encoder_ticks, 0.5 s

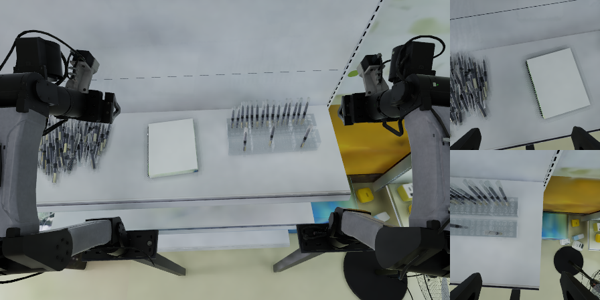R joints -10 66 78 -73 -6 -11, 260 -334 263, 49 3 -87, 5 -100 -1, 76. L joints 2 71 88 -76 8 10, 277 299 293, 50 -11 -86, -17 -98 2, 85. Camera -132 -4 831, 46 0 -89, -3 -100 -2
1934,2798,2940,1222,1979,1918,76,2071,2854,3052,1181,2142,2157,85

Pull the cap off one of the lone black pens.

2096,2577,2531,1557,2024,2011,45,1775,2732,2805,1527,2184,2049,70
